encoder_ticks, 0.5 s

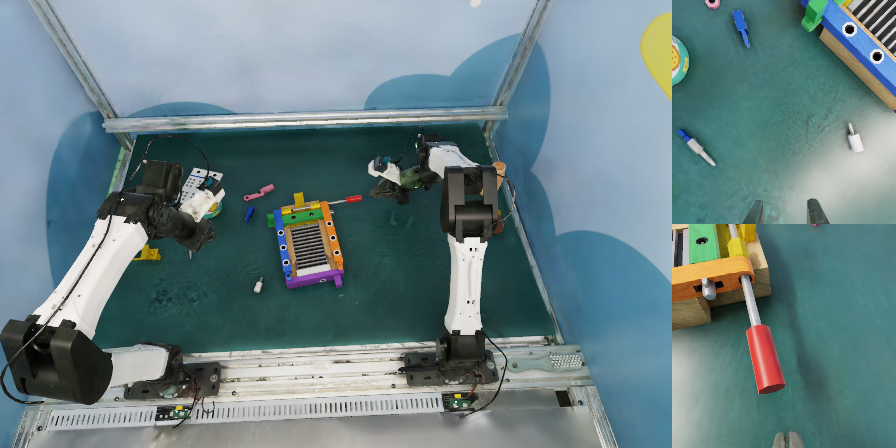R joints -1 136 102 -51 -55 -84, 465 -177 55, 6 82 -57, 100 -8 0, 0. L joints -11 72 64 -59 10 22, 272 221 189, 35 -25 -90, -57 -82 0, 21. Camera -196 -40 946, 54 -3 -84, -5 -100 0
2039,3598,3213,1464,1421,1088,0,1923,2866,2782,1372,2166,2295,21

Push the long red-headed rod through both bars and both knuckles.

2058,3602,3207,1479,1423,1091,0,1923,2866,2782,1372,2166,2295,21
